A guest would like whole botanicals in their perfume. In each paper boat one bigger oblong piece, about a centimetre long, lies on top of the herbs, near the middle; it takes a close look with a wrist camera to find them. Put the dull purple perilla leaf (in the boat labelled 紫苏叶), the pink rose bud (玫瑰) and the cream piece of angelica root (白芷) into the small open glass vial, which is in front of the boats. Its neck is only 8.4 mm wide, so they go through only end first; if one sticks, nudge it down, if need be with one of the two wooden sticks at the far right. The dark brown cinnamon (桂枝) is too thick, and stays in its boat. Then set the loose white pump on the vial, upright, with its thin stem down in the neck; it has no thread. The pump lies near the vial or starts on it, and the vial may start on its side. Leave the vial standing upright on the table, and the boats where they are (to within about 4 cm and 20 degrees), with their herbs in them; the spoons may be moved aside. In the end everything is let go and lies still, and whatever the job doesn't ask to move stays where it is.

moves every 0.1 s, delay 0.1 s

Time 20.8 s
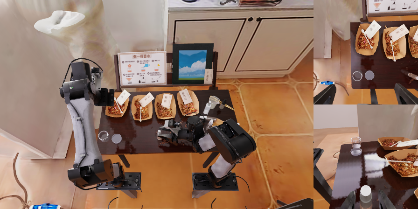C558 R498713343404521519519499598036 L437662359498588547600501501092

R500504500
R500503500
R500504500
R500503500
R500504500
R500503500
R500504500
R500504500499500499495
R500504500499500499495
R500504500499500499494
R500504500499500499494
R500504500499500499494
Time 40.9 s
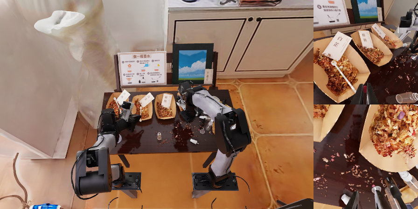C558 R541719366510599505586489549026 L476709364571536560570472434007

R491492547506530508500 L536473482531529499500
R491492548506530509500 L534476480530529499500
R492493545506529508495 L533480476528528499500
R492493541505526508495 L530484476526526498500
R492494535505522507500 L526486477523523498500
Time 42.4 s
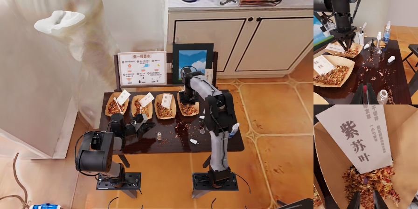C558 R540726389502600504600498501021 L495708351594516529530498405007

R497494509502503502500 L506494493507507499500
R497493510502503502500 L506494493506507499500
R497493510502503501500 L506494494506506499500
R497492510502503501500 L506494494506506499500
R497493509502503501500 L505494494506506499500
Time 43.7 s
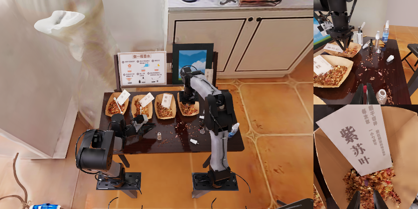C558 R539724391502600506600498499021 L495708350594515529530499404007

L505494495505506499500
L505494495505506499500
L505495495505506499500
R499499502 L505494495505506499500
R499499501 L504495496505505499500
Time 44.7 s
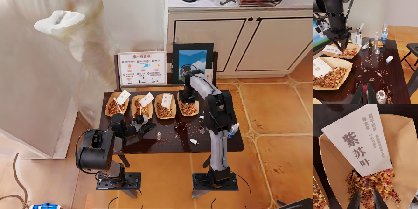C558 R539724392502600505600498498021 L495707350595514528528501404007

L503497497503504499500
L503497497503504499500
L503497497503504500500
L503497497503504500500
L503498497503504499500
L503497497503504499500
L503497497502504499500
L503497497502504499500
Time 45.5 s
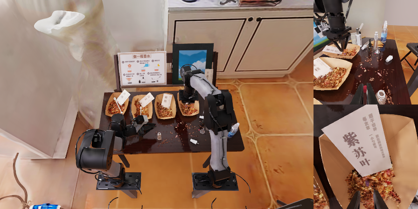C558 R539724392502600505600499498021 L495707350595514527528501404007

L503497497502503499500
L506501494501505499500
L509506491501507500500
L512511488500509500500
L512512487500510500500
L509508490501508500500
R500505501499498500500 L507504491503507499500
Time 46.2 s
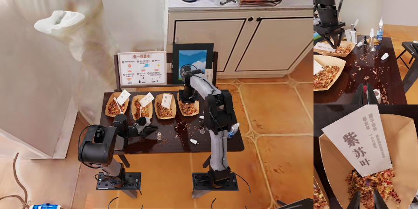C558 R539724392502600505600499498021 L498712347596517521522497402007

R500509501498497500500 L506502492503506499500
R500511501498496500500 L507503491502506499500
R501511501498496500500 L506502491503506499500
R501509502498495501500 L506502491503506499500
R501507503499495501500 L505501493503506499500
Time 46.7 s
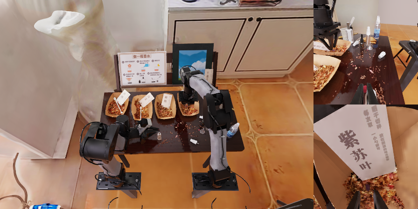C558 R539728391502600502600498499021 L499713346597517519520497402007

R501508504499495501500 L505501492502506499500
R501507504499495500500 L506502492502506499500
R501505504500496500500 L505502492502506499500
R501503503500497500500 L504501493502505499500
R501501502500497500500 L503499494503505498500
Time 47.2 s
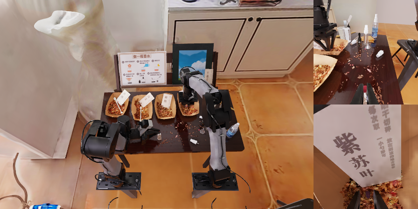C558 R539730391501600500600499502021 L500714344597517517518497402007

R501501503 L503499494502505498500
R501501502 L503499495502504498500
R502501502 L503498495502504499500
R502501501 L503498495502504499500
R502501501 L503498495502504499500
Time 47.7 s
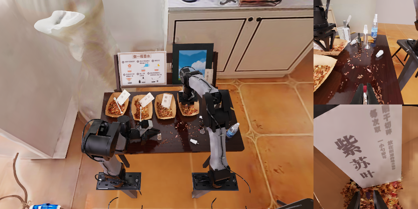C558 R539730392501600500600499502021 L500715344597517516517497402007

R502501501 L503498495502504499500
R502501501 L503498495501504499500
R502501501 L503498495501504499500
R502501501 L503498495501504499500
L503498495502504499500
L503498495502504499500
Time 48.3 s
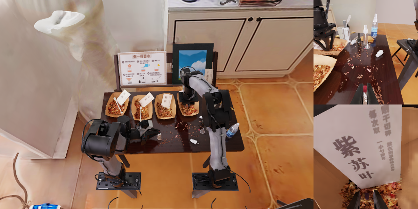C558 R539730392501600500600499504021 L500715344597517516517497401007

L502498496501503499500
L502498496501503499500
L502498497501503499500
L502498497501503499500
L502498497501503499500
L502498497501503499500
L502498497501503499500
L502498497
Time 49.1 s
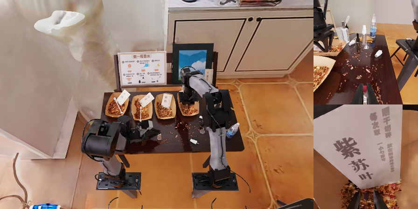C558 R539730392501600500600499505021 L501714343598517514515498401007

L501499499
hold
hold
hold
hold
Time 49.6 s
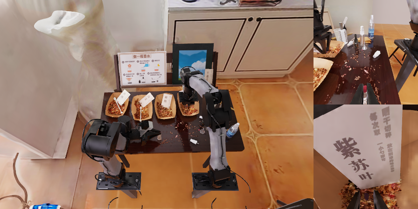C558 R539730392501600500600499505021 L501714343598516513513498401007

R500501499
R500502499
R500502499500500500495 L500500501500500500514
R500502499500500500495 L500500501500500500506
R500502499500500500494
R500502499500500500494
R500502499500500500494
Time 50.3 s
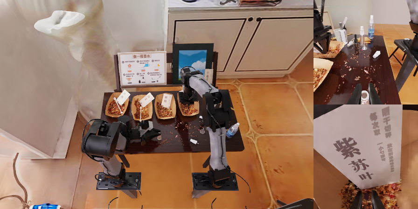C558 R539730392501600500600499505013 L501714343598516513513498401013

R500502499500500500495
R500502499500500500495
R500502499500500500495
R500502499500500500495
R500502499500500500495
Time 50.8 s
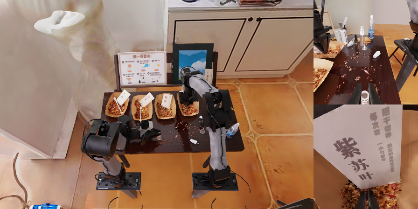C558 R539731392501600500600499505006 L501714343598516513513499401013

R500502500500500500495
R499501500500500500507
hold
hold
hold
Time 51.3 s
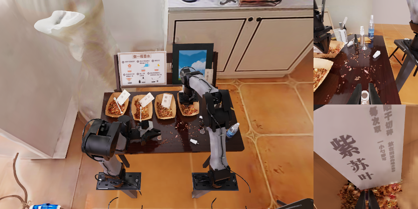C558 R539731391501600499600499505006 L501714343598516513513498401013

R498485503504500501500
R498470506508500503500
R497456508512500504500
R497455508513500504500
R493455506516499507500 L500487509506499499500
R490462502517497510500 L501475518512498499500
R488469499516496512500 L501468522515498499500
R484469499520493515500 L498467529515493503506
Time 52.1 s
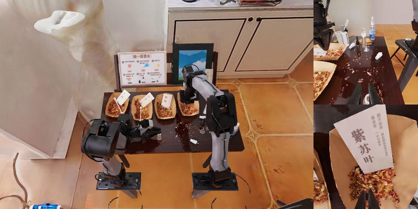C558 R538722389495599509600504505006 L502709347598514514513506401013

R480468500524492517500 L494473535513487507506
R479467498527490519500 L488488536507481513500
R477466500529489520500 L483502535502477517500
R475466502530487521500 L479515532496476520500
R475467503531486520500 L477521531494477523500
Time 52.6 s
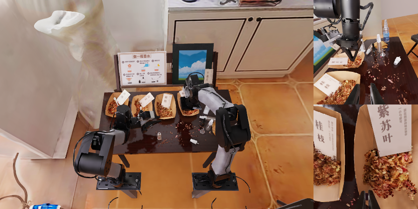C558 R533720380475593526596521517006 L500702358593521529525520405018

R475466503532486520500 L476523530493479525500
R475464503532486519500 L475522528493481527500
R475462503533485519500 L474520525492484528500
R475459503534484518500 L475519522492487529500
R475459501535484518500 L476519519491490530500
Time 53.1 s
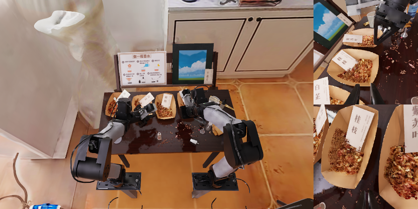C558 R526719373454578542587532537006 L493706369576548543537523410018

R476457500535484517500 L476523515489492530500
R475456499535483517500 L476525512488494531500
R475454498536482516500 L475523510488496531500
R475453495536481516500 L476520509488498531500
R475453492536481515500 L475518508487500530500
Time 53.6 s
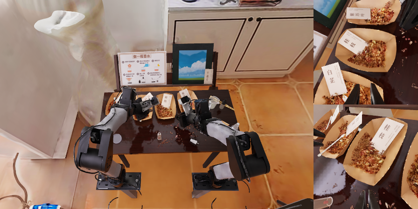C558 R520716367435558550574533559006 L488711377555574539533525409018

R475452491537480515500 L475517507487502530500
R475451489537480514500 L475517505486503530500
R475452486537479514500 L476517503486505530500
R475453483536479513500 L476516501485506529500
R475459478535478512500 L476516498485507528500
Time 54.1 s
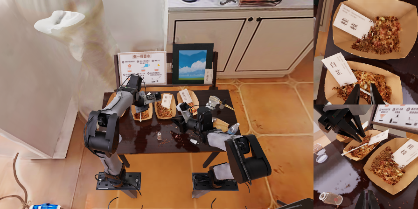C558 R514710360419534548557522580006 L483715384531591526520521404018

R477466476532479511500 L477515497486507526500
R481472480527482509500 L479514492487506522500
R483475484523486507500 L482513491489504518500
R484478488519488506500 L485511491491503515500
R486483488516490505500 L487510493493503513500
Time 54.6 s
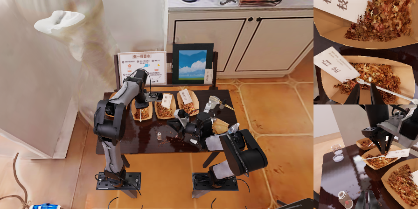C558 R508707353409520537540508591006 L479719386513598513510512401018

R488487490513491504500 L489509494494502511500
R490487491512493503500 L490508495495502510500
R490488492511493503500 L491508496495501509500
R491490493510494503500 L492509496495501508500
R491493493509494503500 L493510496495501507500
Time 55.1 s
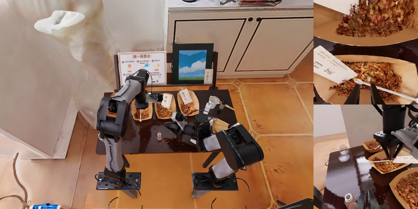C558 R505708350407518532533505594006 L478722386508599509508508401018

R492491494509495503500 L493509495496501507500
R494488496509496503500 L493506495497500507500
R495485497509497503500 L493503495498500506500
R496486498508498503500 L494502496498500506500
R496486498508498502500 L494502496498500506500
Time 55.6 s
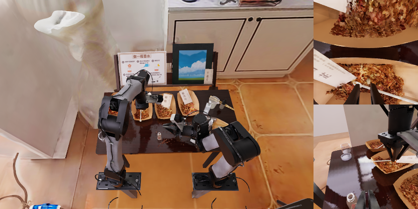C558 R504709350406517530532505595006 L477724385507599507507506400018

R497486498508498502500 L494502496498500506500
R497486499508498502500 L494502495498500506500
R497487499508498503500 L493503495498500506500
R497486499508498503500 L494502496498500505500
R497486499508498503500 L494502496498500504500
R497487498507498502500 L495502496498500504500
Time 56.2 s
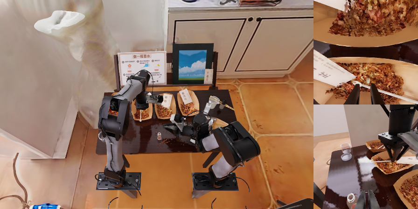C558 R504709349406517530531504595006 L477724385506600506507506400018

R497487498507498502500 L495502497498500504500
R497487498507498502500 L495502497498500504500
R497488498507498502500 L495502497499500504500
R497487498507498502500 L495502497499500503500
R497488499507498502500 L496501497499500503500
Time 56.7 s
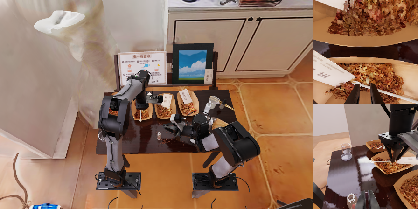C558 R503709349406517530531504595006 L477724385505600506507506400018

R497488499506498502500 L496501497499500503500
R497488499506498503500 L495502497499500503500
R497488499506498503500 L496501497499500503500
R497488499506498503500 L496502497499500503500
R497488499506498502500 L496501497499500503500
R498489499505498502500 L496501497499500503500
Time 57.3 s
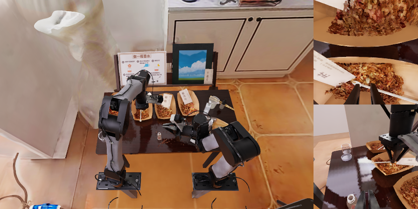C558 R503708349406516530531503595006 L477724385505600506507506400018

R498490499505499502500 L495502497499500503500
R498490500505499502500 L495502497499500503500
R498490500505499502500 L496502497499500503500
R498491500504499502500 L496501497499500503500
R499491500504499502500 L495501497499500503500
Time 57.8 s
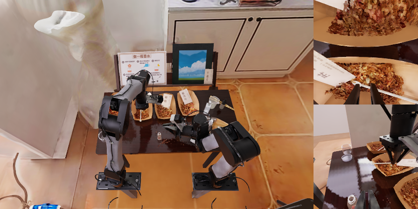C558 R503708349406515529530502595006 L477724385505600506507506400018

R499491500504499501500 L496501497499500503500
R498492500504499501500 L496502497499500503500
R499492500504499501500 L495502497499500503500
R499492500504499501500 L495501497499500503500
R499492500504499501500 L496502497499500503500
R499492500504499501500 L496501497499500503500
R499492500504499502500 L495501497499500503500
R499492500503500501500 L495501497499500503500
R499493500503500501500 L496501497499500503500
R499493501 L496502497499500503500
R499496500 L495502497499500503500
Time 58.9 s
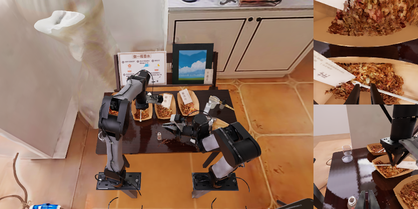C558 R503707349405514529529500596006 L477724385505600506507506400018

R499497501 L496501497499500503500
R499497501 L496501497499500503500
R499496501 L496501497499500503500
R496501497501498500500 L496501497499500503500
R493506494501497500500 L496501497499500503500
R491511491500495500500 L496501497499500503500
R491514490500495500500 L497501497
R494511493500496500500 L498501497
R495506494502497500500 L498506497498500502500
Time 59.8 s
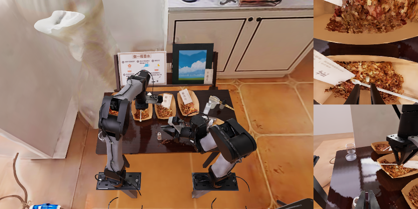C558 R500710346404516524524501597006 L476724385503600506507506400018

R496505495502497500500 L498509497496499502500
R496506495 L498512497495499502500
R497508494 L498512498495499502500
R497507495500498500500 L498510499497499502500
R497508495 L498508499497499501500
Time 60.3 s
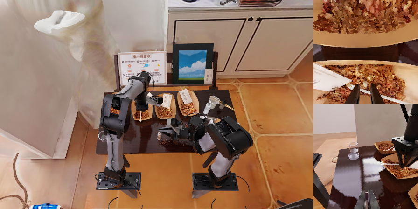C558 R499711344403515521522500598006 L476728384501600501507501400018

R497508495500498500500 L498508499497499501500
R497506495 L499506500
R498504497 L499503500
R499503498
R500504499
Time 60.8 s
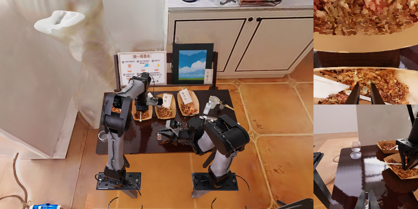C558 R498712343403515520520500598006 L476730384501600500507499400018

R500504498 L498501499
R500504498 L498501499
R500504498
R500504498
R500504499
R500503499
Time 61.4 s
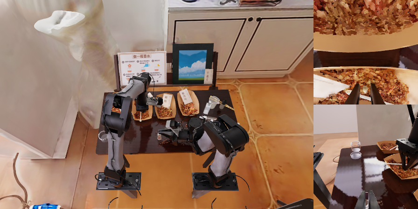C558 R498713343403515520520500598006 L476730384501600499507499400018

R500502499
hold
hold
R500501499500499500514
R500501499500499500506
